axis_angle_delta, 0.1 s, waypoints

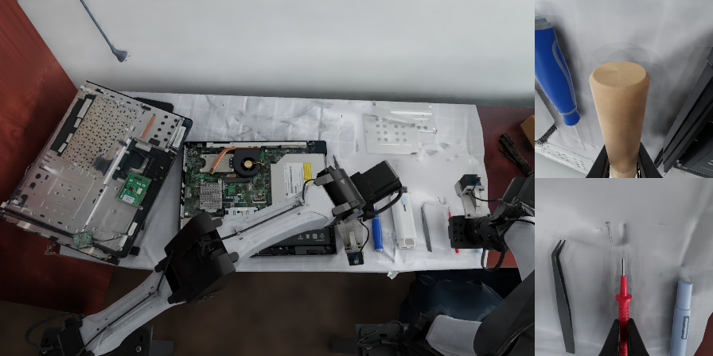R 228 -439 23, 25 0 -97, 1 -100 0, 8. L 278 -205 33, 24 -28 -93, -5 95 -30, 24. Camera 4 5 852, 39 -4 -92, -1 -100 4

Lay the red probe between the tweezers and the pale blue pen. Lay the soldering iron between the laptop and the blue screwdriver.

right position: 0.0 0.1 0.0; rotation: -0.12 -0.74 0.67 0.5; gripper: 0.2
left position: -1.0 -1.0 -0.7; rotation: -0.47 0.47 -0.75 2.4; gripper: 2.1
